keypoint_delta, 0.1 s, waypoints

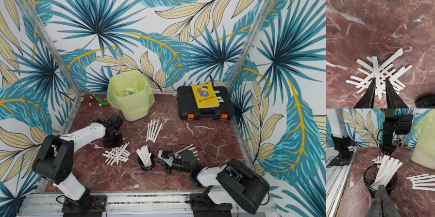R -31 772 269, -94 22 26, 26 -3 97, 0. L -267 847 377, 0 100 6, 98 -1 20, 23. Camera 877, 1 79 62, 100 -1 0

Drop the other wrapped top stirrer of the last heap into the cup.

R502508499502512495501513495 L495504505504501489496500483
